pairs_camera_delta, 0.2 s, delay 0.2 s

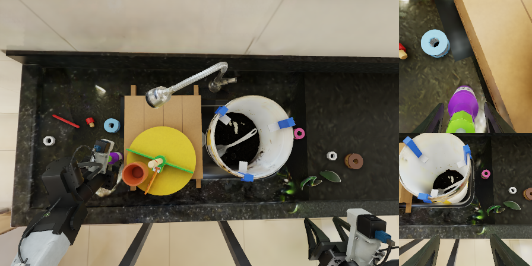R 284 206 435, -6 -50 87, 100 -1 7, 69. L -284 87 612, 9 -41 91, 94 32 5, 55. Camera 692, 6 -8 -99

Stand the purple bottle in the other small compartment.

R: position x=+0 y=+0 z=+0 rotation rx=+0.1 ry=+0.1 rz=+0.1 grip=-1 | L: position x=-2 y=-3 z=+8 rotation rx=-0.4 ry=-0.1 rz=-1.4 grip=-1
